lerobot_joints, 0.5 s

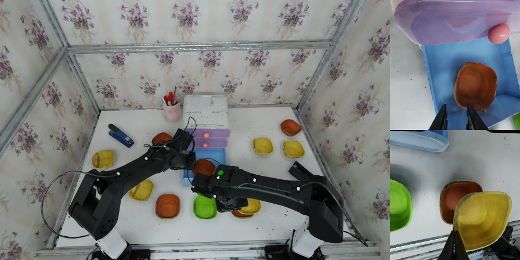R joints 63 98 76 -82 16 61, 154 -103 113, 15 -33 -93, 5 -94 34, 2. L joints -35 95 69 -32 1 -27, 335 62 105, 40 -31 -86, -20 -95 24, 26. Camera -129 51 877, 64 -2 -77, -3 -100 0
{"right_j1.pos": 63.0, "right_j2.pos": 98.0, "right_j3.pos": 76.0, "right_j4.pos": -81.8, "right_j5.pos": 16.1, "right_j6.pos": 60.9, "right_grip.pos": 2, "left_j1.pos": -35.3, "left_j2.pos": 95.1, "left_j3.pos": 69.1, "left_j4.pos": -31.5, "left_j5.pos": 0.8, "left_j6.pos": -26.9, "left_grip.pos": 28}

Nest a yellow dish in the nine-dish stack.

{"right_j1.pos": 63.5, "right_j2.pos": 101.9, "right_j3.pos": 72.0, "right_j4.pos": -72.0, "right_j5.pos": 18.0, "right_j6.pos": 61.0, "right_grip.pos": 0, "left_j1.pos": -36.5, "left_j2.pos": 97.1, "left_j3.pos": 65.3, "left_j4.pos": -22.4, "left_j5.pos": -1.7, "left_j6.pos": -27.2, "left_grip.pos": 29}
